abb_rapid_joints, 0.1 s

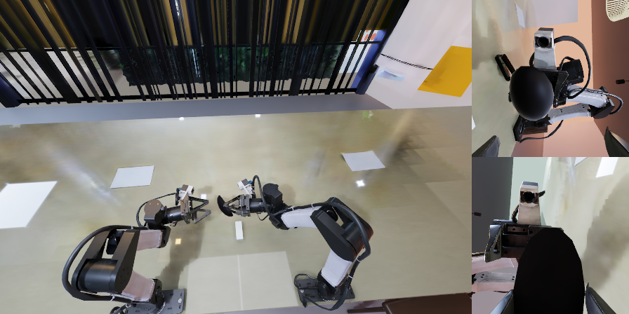R joints 34 102 41 51 -51 70, 279 34 171, 8 99 -11, 20 -12 -97, 58. L joints -6 90 22 73 75 -89, 269 118 195, 17 -99 2, -10 0 100, 91. Camera -79 22 861, 67 -4 -74, -6 -100 0
T_ROB_R: MoveAbsJ [33.8,102.3,41.1,50.7,-51.1,69.8], vmax, fine, tool0;
T_ROB_R: g_MoveTo 57.6;
T_ROB_L: MoveAbsJ [-6.0,90.5,22.1,72.7,74.8,-88.9], vmax, fine, tool0;
T_ROB_L: g_MoveTo 90.8;

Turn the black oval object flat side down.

T_ROB_R: MoveAbsJ [34.4,99.5,37.5,57.0,-48.4,77.1], vmax, fine, tool0;
T_ROB_R: g_MoveTo 46.5;
T_ROB_L: g_MoveTo 91.8;
